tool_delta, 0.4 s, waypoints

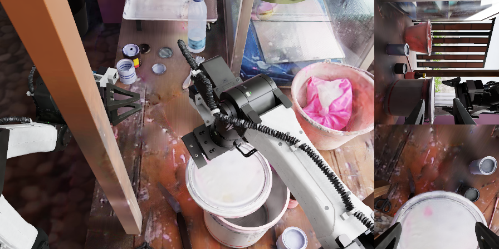R 59 619 348, -12 96 25, 87 -2 50, 94. L -122 645 478, 99 2 15, 2 -100 1, 36. Camera 865, 0 84 54, 100 0 0

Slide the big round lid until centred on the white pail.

R549466535505500462499 L545502454504536498500
